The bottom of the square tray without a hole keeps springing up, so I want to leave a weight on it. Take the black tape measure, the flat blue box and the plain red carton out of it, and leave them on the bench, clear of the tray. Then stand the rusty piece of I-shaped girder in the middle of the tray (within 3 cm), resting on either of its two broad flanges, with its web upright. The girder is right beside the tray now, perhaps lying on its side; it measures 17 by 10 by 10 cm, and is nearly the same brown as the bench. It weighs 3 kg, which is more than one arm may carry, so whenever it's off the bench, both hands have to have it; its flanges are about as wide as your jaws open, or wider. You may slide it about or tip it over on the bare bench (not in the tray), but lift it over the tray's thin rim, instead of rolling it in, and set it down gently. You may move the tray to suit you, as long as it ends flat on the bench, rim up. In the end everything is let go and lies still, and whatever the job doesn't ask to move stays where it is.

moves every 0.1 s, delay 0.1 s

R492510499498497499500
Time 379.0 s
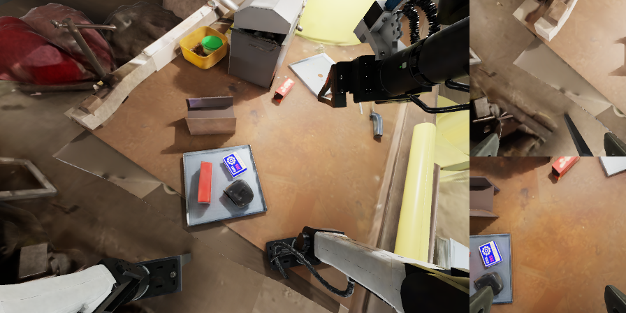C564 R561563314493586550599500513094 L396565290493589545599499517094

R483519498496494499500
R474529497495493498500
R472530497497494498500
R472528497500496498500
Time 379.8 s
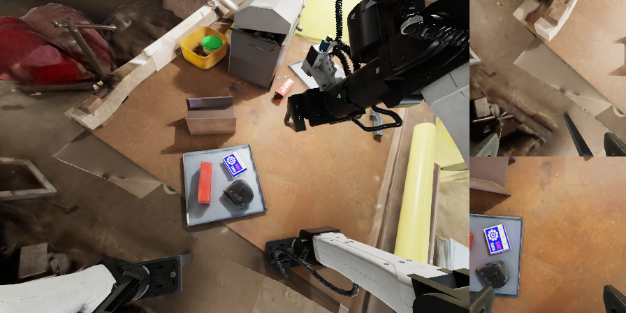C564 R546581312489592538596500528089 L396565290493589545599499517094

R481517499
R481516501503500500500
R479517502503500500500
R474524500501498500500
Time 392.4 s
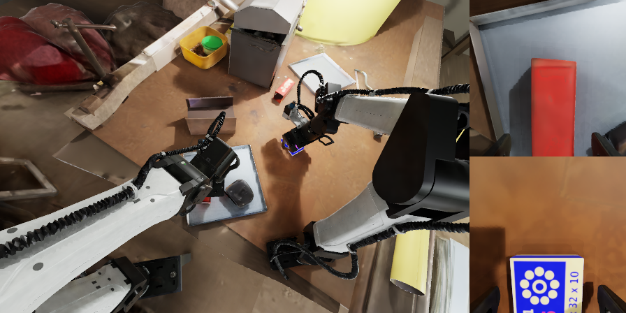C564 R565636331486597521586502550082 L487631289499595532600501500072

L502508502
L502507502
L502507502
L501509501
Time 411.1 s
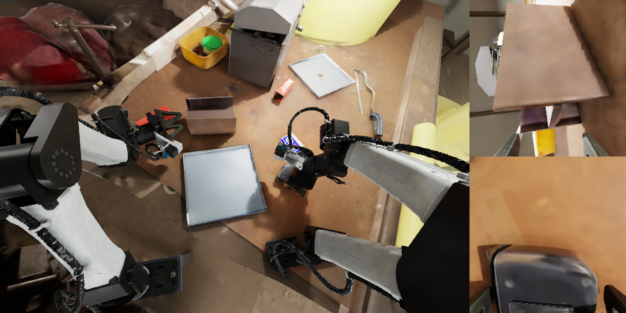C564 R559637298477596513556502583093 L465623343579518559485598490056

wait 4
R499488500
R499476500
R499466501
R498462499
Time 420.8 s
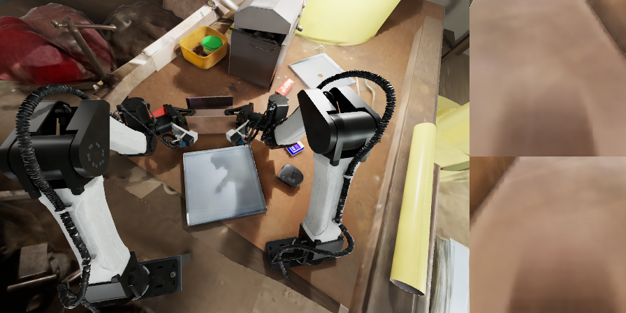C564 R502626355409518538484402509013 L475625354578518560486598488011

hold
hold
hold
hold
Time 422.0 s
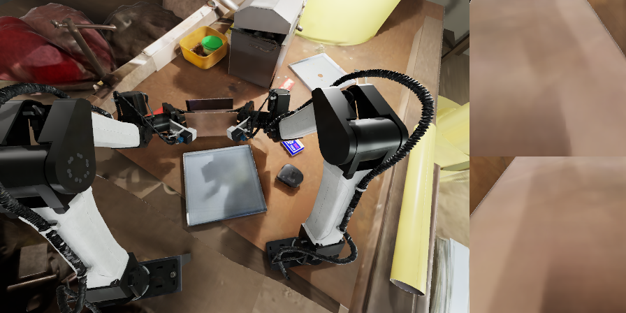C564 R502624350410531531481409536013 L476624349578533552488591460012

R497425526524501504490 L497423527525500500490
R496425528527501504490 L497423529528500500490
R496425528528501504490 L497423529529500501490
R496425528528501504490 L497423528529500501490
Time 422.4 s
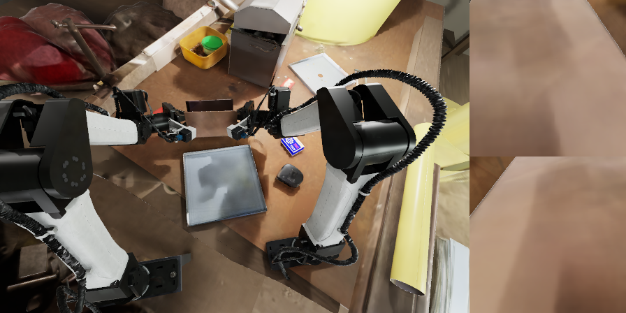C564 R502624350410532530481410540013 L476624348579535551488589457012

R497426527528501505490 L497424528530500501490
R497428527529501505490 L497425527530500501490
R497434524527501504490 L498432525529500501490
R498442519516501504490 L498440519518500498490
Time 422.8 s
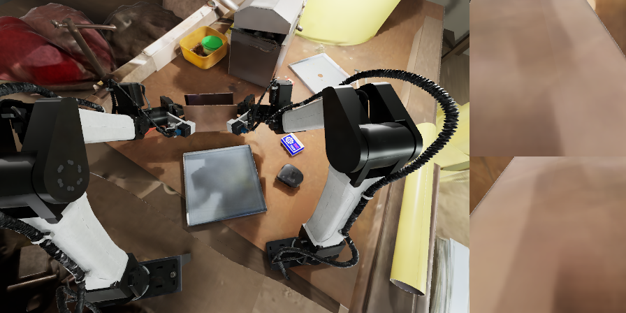C564 R502614353410529532482407533012 L475614352578531554488592464012

R499454513504501503490 L499451513506500496490
R500471508492501502490 L500468508495500494490
R501486503484501502490 L501482504487499493490
R501499500479501501491 L502494501483499492490
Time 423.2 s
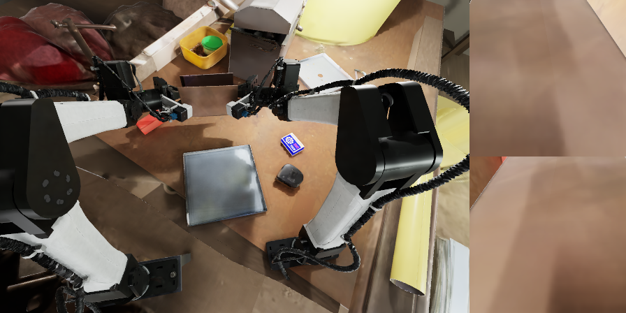C564 R501601357410527533485408535010 L475602355578530554492592461012

R501506498477501501491 L502499499480499491490
R502507494476501501492 L503499496480499491490
R503506492477501502493 L504498494480499491490
R505506483476501502493 L506498485480498491490
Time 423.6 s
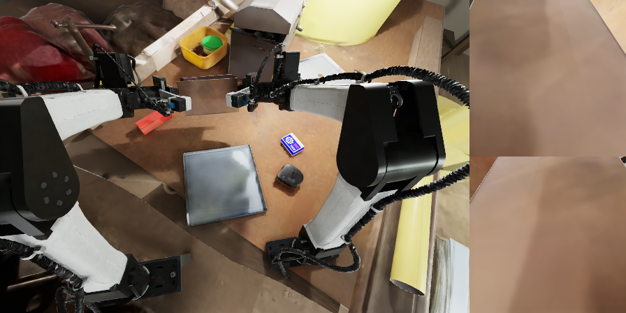C564 R501603356410535528486419558008 L475604353579538549499580440010

R506505475476501502493 L508498476479498491491
R507503464476501502492 L510496466479498491492
R509501457476501502493 L512495457480498491492
R508505463481500502493 L511499463484498492493
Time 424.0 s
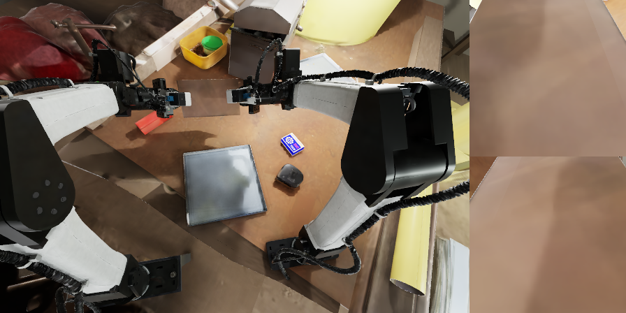C564 R503601348411540522488433573008 L476601346579543544504568427008

R509513459478500501493 L513508459480499491493
R510521457474500500493 L514515456476499490493
R511525456473500500493 L514520455475500490493
R512526452472500500493 L515521450473500490493
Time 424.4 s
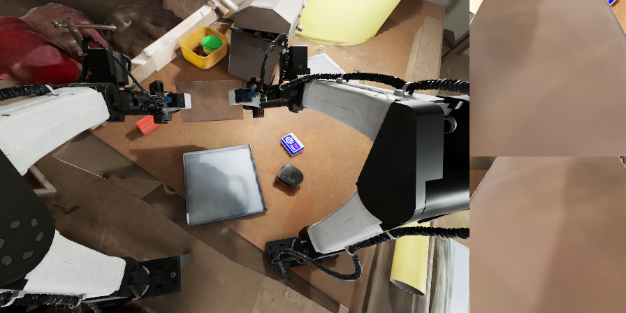C564 R504599338412544516486444581008 L478600336578547541508558419008

R513526450472500500493 L516520449473500490493
R513526451473500500493 L516520449473500490493
R514530449471500500493 L517524447472500490493
R514534448470500500493 L517528445471500489493
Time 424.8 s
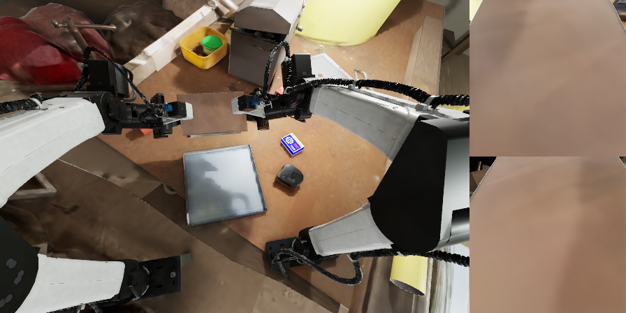C564 R507599326413548509485457589008 L480600324579551535510545411008

R514537447469500500493 L517531445470500489493
R515539445467500499493 L518533443467500489493
R515538445466501499493 L518532443467500488493
R514536448467501499493 L516529446468499488493
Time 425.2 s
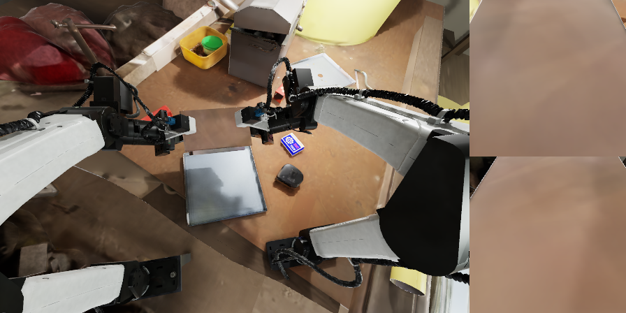C564 R509604315414551500483472595008 L483605312580554527512530405008

R512533450467501499493 L515526449468499488493
R512530454467501499493 L514523453468499488493
R511528458468502499493 L514521457469499488493
R511527459468502499493 L513520459469500488493
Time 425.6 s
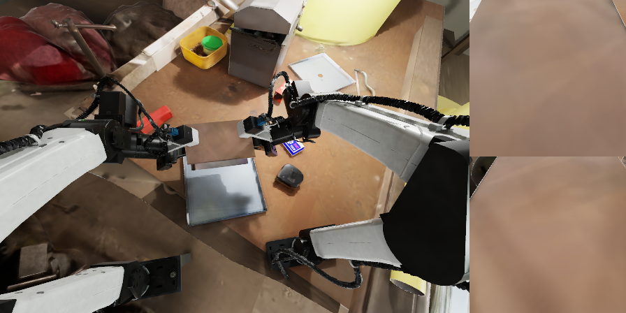C564 R511606308415553493482484597008 L484608305580556522513519403008

R510527461469502499493 L512519460470499488493
R510525462471502499493 L512518462472499488493
R510524463474502500493 L512517462475499488493
R510524462475502500493 L512517462476499488493
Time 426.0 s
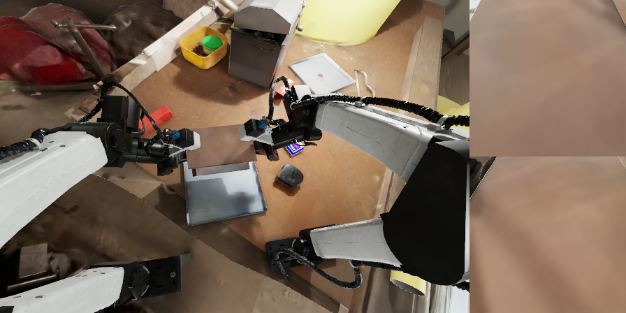C564 R512607304416553490482489598008 L485609301580557519514513402008

R510523462476502500493 L512516462477500488493
R509522464476503500493 L512515464478500488493
R509522468477503500493 L511515469478500488493
R508522471477503500493 L510515471478500488493
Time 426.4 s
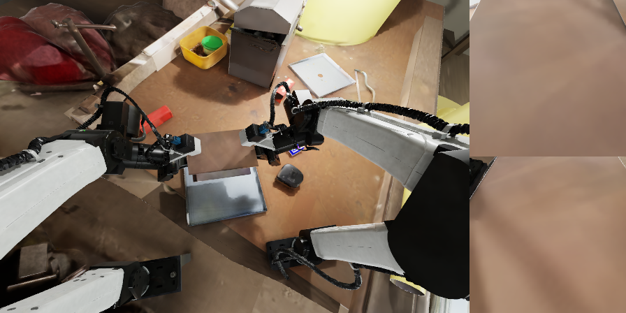C564 R512608301416553489482490598008 L486609298580557518514512402008

R508522473477503500493 L510515473478499488493
R507522474477502500493 L510515474478499488493
R507522474477502500493 L510515474478499488493
R507522474477503500493 L509515474478500488493
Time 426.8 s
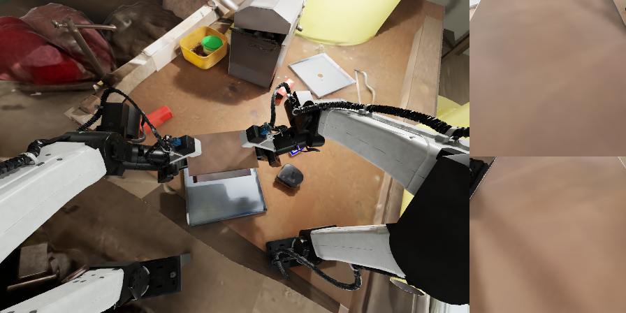C564 R513608300416553489482491598008 L486610297580557518514511402008

R506520476478502500493 L509513476479500489493
R504515482481502500493 L508508481483500489493
R503512487484502501493 L507505486485500489493
R503512488485502501493 L507505487486500490493
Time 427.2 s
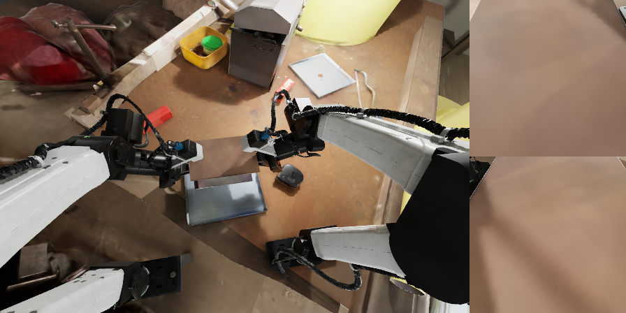C564 R513610298416553487482496598008 L487612294581557515514506401008

R503512488485502501493 L507505487486500490493
R505522484483502500493 L508514484484500489493
R506532481481502500493 L510524480482500489493
R507541479479502500493 L510534478480500489493
R506547480478502500493 L510540480480499489493
R505546484480502500493 L509539485482499489493
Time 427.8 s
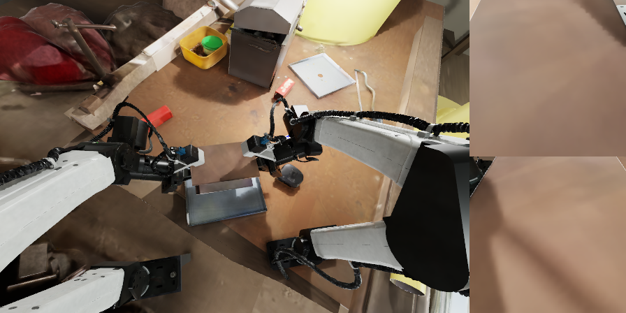C564 R514617294416552483482504598008 L488619291581557510514497401008

R504542486482502500493 L507535488484499489493
R504532488484502500493 L507525489485500489493
R504529486485502500493 L507522487486500489493
R504528483484502500493 L507521484487500489493
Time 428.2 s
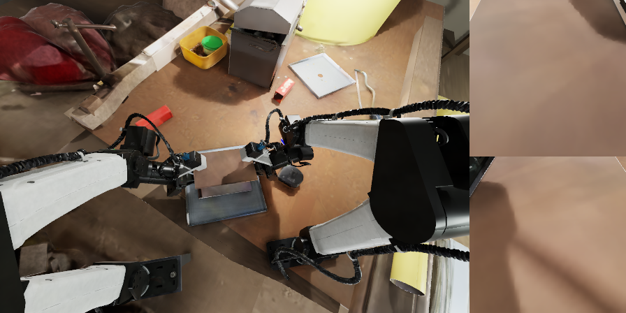C564 R515625296416552482483506598008 L488627292581557509515495401008

R504528480484501500493 L507520482486500489493
R504527477482501500493 L507520479485500489493
R504525477482501500493 L507517478484500489493
R504524476482501499493 L507517477484500489493
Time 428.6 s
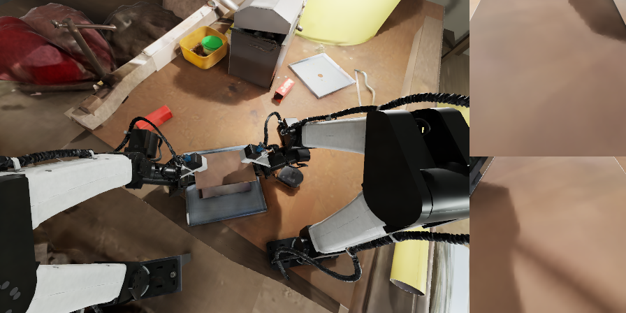C564 R515628296416552482483507598008 L488630292581557509515494401008

R504525475481501499493 L507518477484500489493
R504527472480501499493 L507520475483500489493
R504530470479501499493 L507523473482500489493
R504531469478501498493 L507524472481500490493
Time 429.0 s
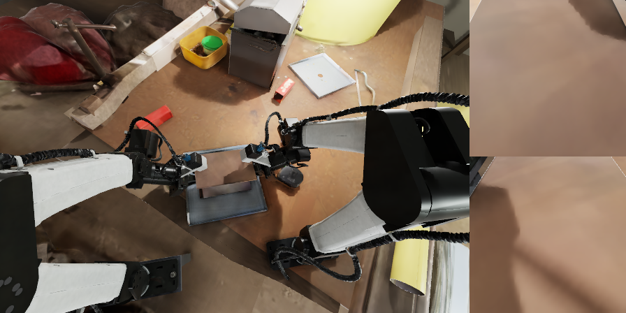C564 R515628297416551483484506598008 L488630293583556509515494401008

R504531469478500498493 L507524471481501491493
R504531468478500497493 L506524471481501492493
R504531468478500497493 L506524471481501492493
R504531468478500496493 L506524471481500492493
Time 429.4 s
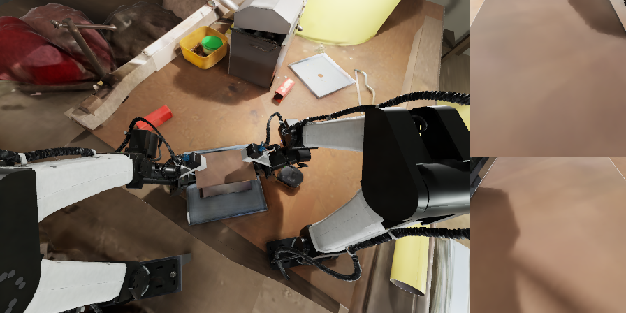C564 R515628297415549483484506599008 L489630293583554510515494401008

R504531468478500496493 L506524471481501493493
R504531468478500496493 L505523472481500494493
R504531468478500496493 L505523472481500495493
R504531468478500495493 L505523472481500496493
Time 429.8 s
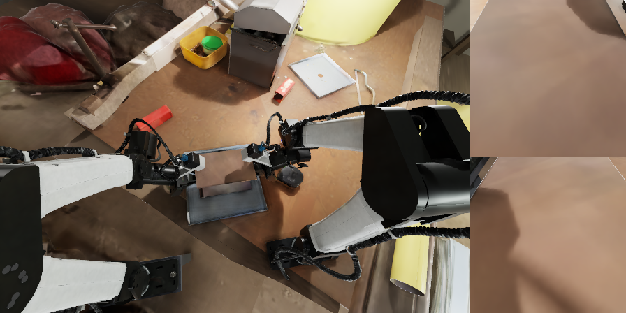C564 R515628297415549483484506599008 L489630293585552510515494401008

R504531468478500495540 L505524471481500496540
R504531468478500495540 L505524471481500496540
R504530466477500495533 L502527472481501498532
R504526464477499495506 L497530478485500504506
R503518471481499496500 L496525485489500506500
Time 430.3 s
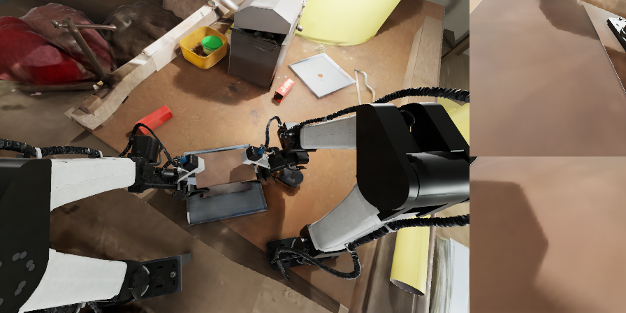C564 R515633295415549481484511598051 L491631289590544504513482403051

R502511479485499497500 L495518490493500507500
R503509482488499496500 L495515492495500507500
R504509483489499495500 L496514492495500506500
R513500490490499493500 L486503496495500505500
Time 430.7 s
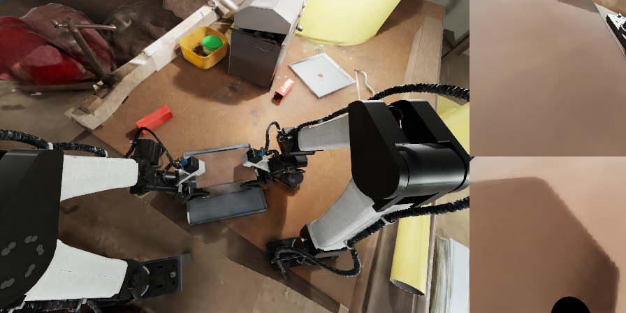C564 R515634294413546480485514598051 L491633288589545503513481403052

R522490497490499493500 L476494499495500505500
R532478505491499492500 L464482502494500505500
R537468513495499494500 L458471505497500504500
R529454511497498496500 L465458508500502502500
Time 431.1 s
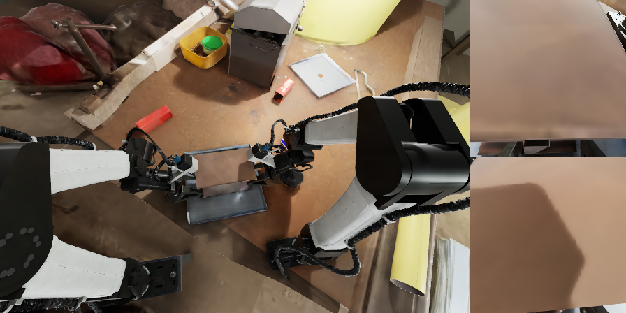C564 R523630298416551481489519598051 L482630290587548503517476404052

R521446505497497497500 L474450506501504501500
R510448497497496498500 L486453500500504500500
R506451494498497499500 L491457498501503500500
R503465491498497500500 L495469496
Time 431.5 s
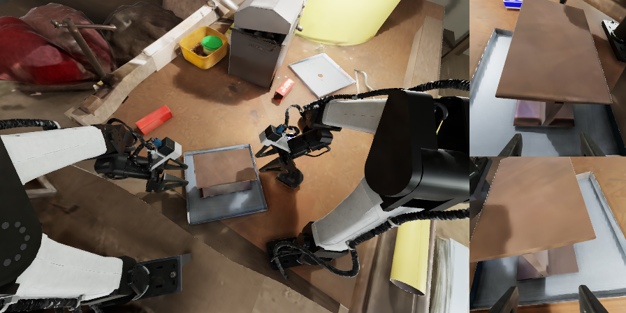C564 R528618302418553480489520597051 L476619291588548500514474405052

R502476491498498501500 L495476499504501501500
R501484493 L495482503505501502500
R501485496 L495485505506500502500
R500486497 L494486507507500502500
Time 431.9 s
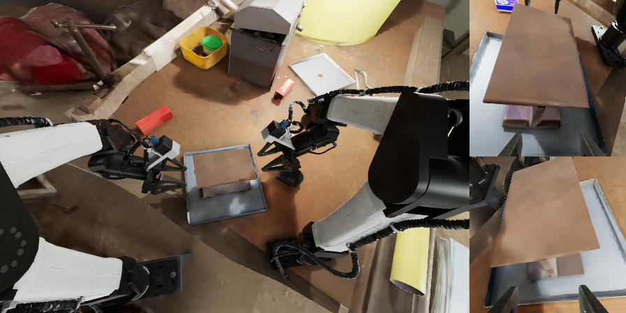C564 R529616300418553478489523597051 L477617289588547497513470405052

R500487498 L494486508507500502500
R500488499 L495488507507500502500
R500491499 L497493504504500501500
R500495499 L499498501
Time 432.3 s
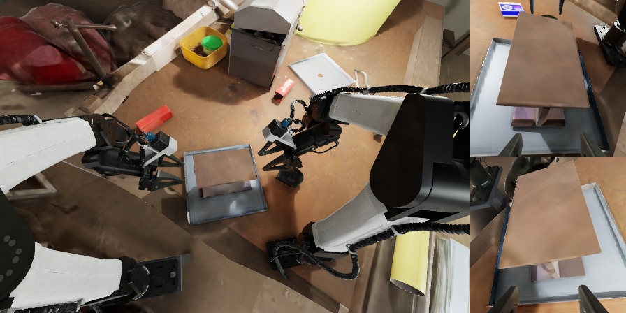C564 R529613300418553478488522597051 L475613291587549500513477404052

hold
hold
hold
hold
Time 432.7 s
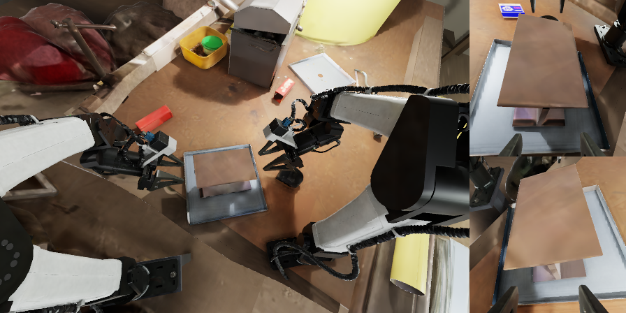C564 R529612300418552477487522597051 L475613291587549500513477404052

hold
hold
hold
hold
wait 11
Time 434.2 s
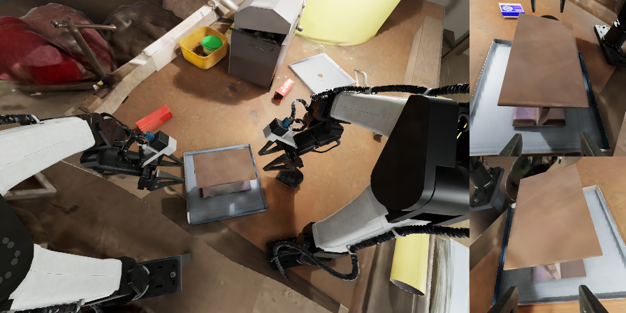C564 R529612300418552477487522597051 L475613291587549500513476404052

hold
hold
hold
hold
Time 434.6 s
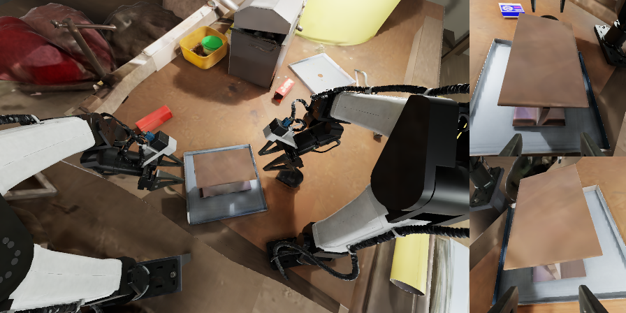C564 R529612300418552477487522597051 L475613291587549500513476404052

done
